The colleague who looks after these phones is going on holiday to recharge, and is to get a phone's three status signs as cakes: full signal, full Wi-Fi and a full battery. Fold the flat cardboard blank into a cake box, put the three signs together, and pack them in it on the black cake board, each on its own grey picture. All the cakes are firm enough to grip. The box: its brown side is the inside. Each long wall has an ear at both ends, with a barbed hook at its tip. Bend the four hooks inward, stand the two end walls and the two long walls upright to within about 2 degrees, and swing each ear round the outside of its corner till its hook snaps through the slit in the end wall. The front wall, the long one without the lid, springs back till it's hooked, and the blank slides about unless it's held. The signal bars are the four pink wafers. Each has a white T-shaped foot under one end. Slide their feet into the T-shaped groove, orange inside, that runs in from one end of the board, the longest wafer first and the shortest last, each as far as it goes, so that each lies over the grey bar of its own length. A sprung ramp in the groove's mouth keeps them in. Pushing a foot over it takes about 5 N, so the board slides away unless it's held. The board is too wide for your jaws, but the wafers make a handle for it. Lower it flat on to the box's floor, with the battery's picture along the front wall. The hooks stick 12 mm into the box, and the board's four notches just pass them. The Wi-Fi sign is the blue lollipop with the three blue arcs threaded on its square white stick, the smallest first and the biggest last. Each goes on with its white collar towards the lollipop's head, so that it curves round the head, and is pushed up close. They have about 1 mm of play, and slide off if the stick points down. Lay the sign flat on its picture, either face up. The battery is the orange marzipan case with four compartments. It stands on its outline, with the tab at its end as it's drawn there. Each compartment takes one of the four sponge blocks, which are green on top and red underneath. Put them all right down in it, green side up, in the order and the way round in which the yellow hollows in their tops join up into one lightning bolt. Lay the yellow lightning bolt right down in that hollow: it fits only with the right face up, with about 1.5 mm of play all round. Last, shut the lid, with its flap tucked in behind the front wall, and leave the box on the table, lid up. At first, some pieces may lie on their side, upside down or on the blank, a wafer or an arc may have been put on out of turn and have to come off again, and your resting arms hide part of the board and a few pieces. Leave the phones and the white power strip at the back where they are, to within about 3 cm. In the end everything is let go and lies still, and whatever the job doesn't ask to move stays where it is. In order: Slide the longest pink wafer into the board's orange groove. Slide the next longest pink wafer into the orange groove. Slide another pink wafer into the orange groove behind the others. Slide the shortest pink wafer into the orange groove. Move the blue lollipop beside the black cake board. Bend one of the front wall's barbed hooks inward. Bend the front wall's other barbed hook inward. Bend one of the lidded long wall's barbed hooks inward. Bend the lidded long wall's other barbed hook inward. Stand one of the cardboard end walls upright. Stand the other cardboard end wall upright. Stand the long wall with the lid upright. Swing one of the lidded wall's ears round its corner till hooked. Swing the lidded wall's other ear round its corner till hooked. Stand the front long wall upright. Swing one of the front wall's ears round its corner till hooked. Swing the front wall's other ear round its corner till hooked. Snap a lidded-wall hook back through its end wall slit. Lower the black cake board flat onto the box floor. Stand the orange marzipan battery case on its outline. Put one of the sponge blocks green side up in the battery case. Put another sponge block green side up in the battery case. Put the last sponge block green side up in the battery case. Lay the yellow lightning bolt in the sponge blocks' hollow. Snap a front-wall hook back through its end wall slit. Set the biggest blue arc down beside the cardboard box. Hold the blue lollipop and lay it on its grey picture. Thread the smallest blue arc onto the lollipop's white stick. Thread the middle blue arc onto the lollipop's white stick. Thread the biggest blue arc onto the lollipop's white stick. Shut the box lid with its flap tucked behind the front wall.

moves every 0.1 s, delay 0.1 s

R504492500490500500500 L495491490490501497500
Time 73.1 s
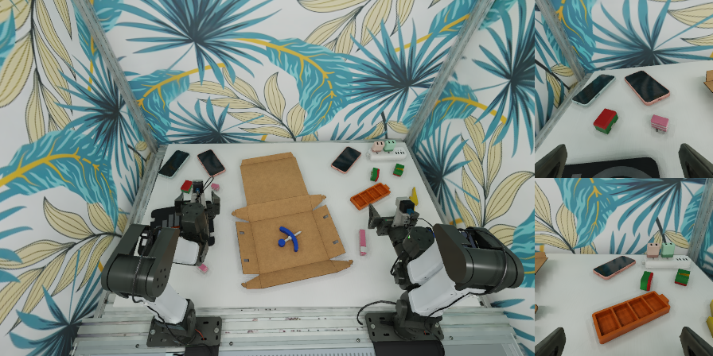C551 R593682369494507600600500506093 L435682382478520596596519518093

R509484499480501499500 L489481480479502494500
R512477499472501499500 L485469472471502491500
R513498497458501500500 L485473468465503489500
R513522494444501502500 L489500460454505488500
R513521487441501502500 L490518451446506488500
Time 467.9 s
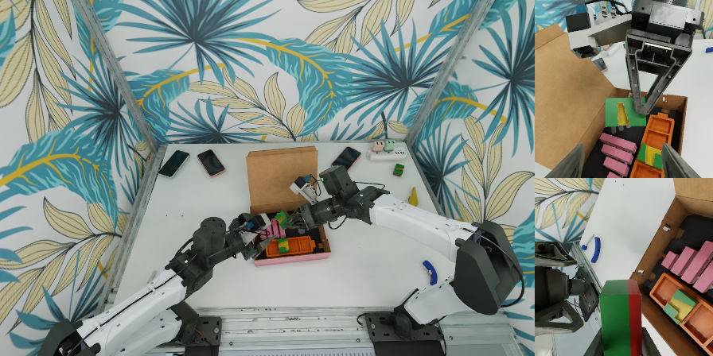C551 R511669344418557498549572549026 L498664340578528555550525417064

R500499502
R500498502
R500498501
R499498501
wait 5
L510502505500499501500
L519504510501498501500
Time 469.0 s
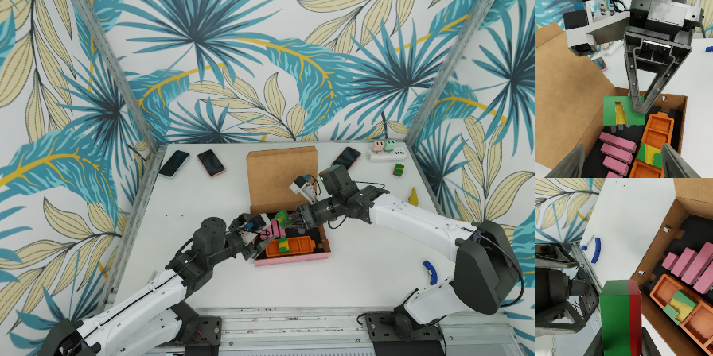C551 R511669344418557499549572550026 L498665340578529555550524417064

L523501514502497500500
L522493518504496498500
L518480521507496495500
L518472522508497492500
L513474517507497492500
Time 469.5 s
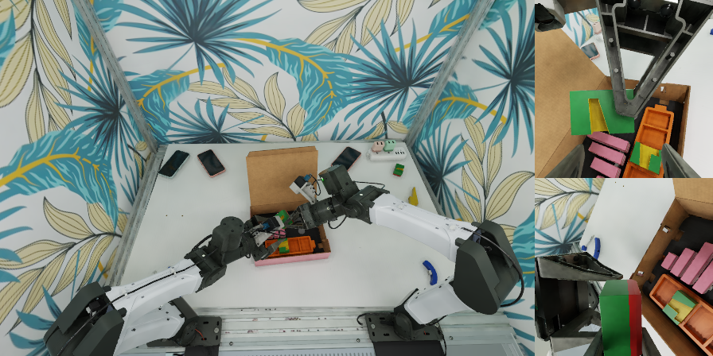C551 R511669344418557499549572550026 L504674342575538554548524416064

L509476511506498493500
L506477507505498494500
L505478506504499494500
L505480505504499495500
L505480506504499495500
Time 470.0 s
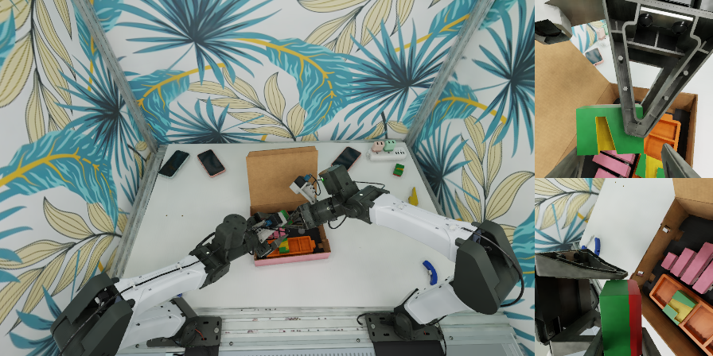C551 R511669344418557499549572550026 L506672345576534556549526417064

L504482505503499495500
L503488503502499497500
L501495501501500498474
L500499500500500500474
L500500500500500500486
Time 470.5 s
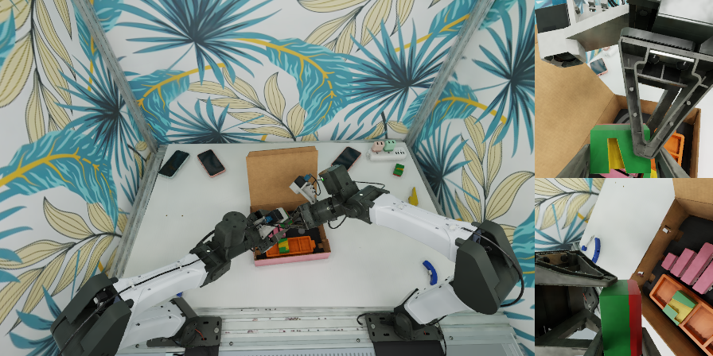C551 R511669344418557499549572550026 L508667346577529557551526418051

L499501500500499500489
L499501500500499500489
L499501500500500500489
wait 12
R501501499500500500514
R501501499500500500514
R500501498500500500509 L500500500500500500493
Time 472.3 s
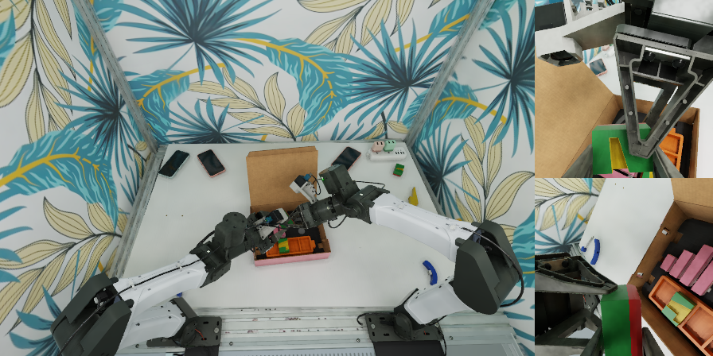C551 R511669345418557500549571550029 L508668346577529557551526418046

R500501498 L500499500500500500493
R500501498 L500500500500500500493
R500501498
hold
hold
R512492499
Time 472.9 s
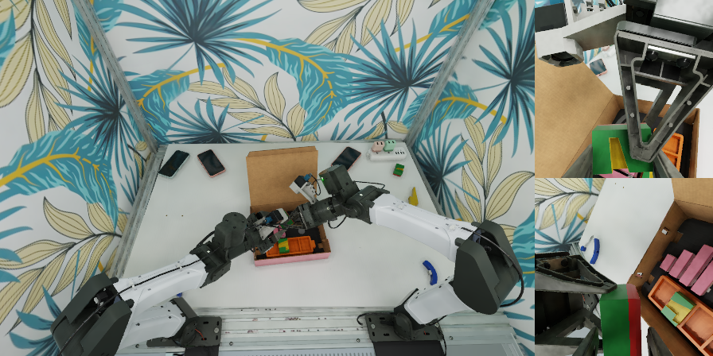C551 R511669345418557499549571551038 L508668346577529557551526418046

R523484500
R531478499
R534474500
R521478499
R510484498501497501500
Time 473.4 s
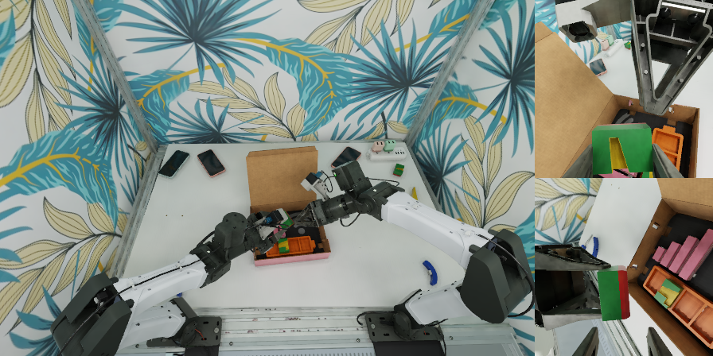C551 R519666345418558500551572548038 L508668346577529557551526418046

R528495497503502493500
R550501499506507485500
R570503500509512478500
R579509499510513473500
R581517496508513470500 L509508499493504508490
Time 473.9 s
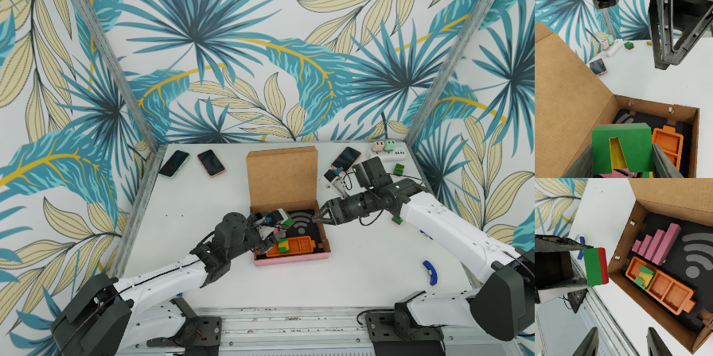C551 R534663345425565510561563548038 L508668346577529557551526418046

R582523494506513468500 L518517498487509517490
R584524494505513468500 L524523499482512523490
R584521494505513468500 L525532494480515527490
R584519494506513468500 L521541487478516528490
R583517493506512468500 L517545483477517529490
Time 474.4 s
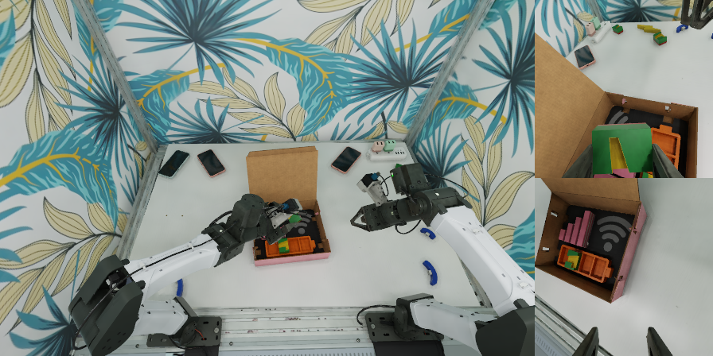C551 R564668345455584531587533538038 L516669350574548547541523412046

R573514494505510471500 L515542482478516528490
R563511496504508475500 L513538481478516526490
R540507497501504483500 L511535480479515525490
R524504498500502489500 L509534480479515524490
R512501500500500493500 L505539480482513520490
